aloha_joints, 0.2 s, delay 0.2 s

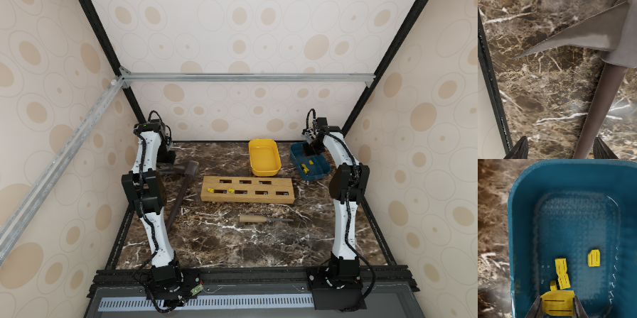R joints -1 139 133 -65 -2 -14, 548 -309 106, 32 4 -95, 23 -97 4, 25. L joints 9 125 124 -82 -5 13, 436 393 157, 9 10 -99, -4 -99 -11, 55. Camera -127 72 886, 64 -2 -77, -2 -100 1
[0.161, 2.185, 2.161, -1.438, -0.090, 0.220, 0.60, -0.016, 2.432, 2.330, -1.138, -0.036, -0.252, 0.27]

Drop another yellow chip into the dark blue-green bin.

[0.161, 2.185, 2.161, -1.438, -0.090, 0.220, 0.60, -0.048, 2.350, 2.225, -1.068, -0.060, -0.287, 0.05]
